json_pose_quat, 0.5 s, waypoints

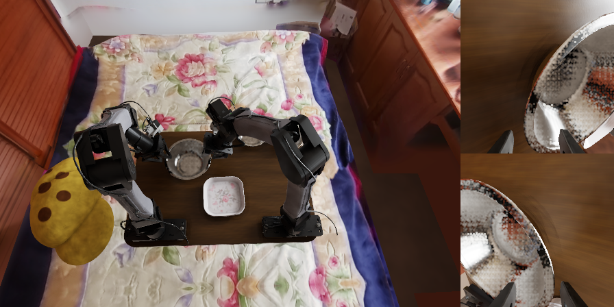R 255 52 70, -2 46 -89, 1 -89 -46, 41. L 248 215 70, -4 -48 -88, 0 -88 48, 41. Camera -195 -5 890, 48 -2 -87, -3 -100 1
{"right": {"position": [0.255, 0.052, 0.070], "rotation": [0.237, -0.971, -0.006, 0.009], "gripper": 0.041}, "left": {"position": [0.248, 0.215, 0.070], "rotation": [0.246, 0.969, -0.003, -0.021], "gripper": 0.041}}

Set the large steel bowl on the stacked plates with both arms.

{"right": {"position": [0.255, 0.052, 0.054], "rotation": [0.232, -0.973, 0.002, 0.005], "gripper": 0.042}, "left": {"position": [0.256, 0.211, 0.055], "rotation": [0.240, 0.971, 0.004, -0.004], "gripper": 0.042}}
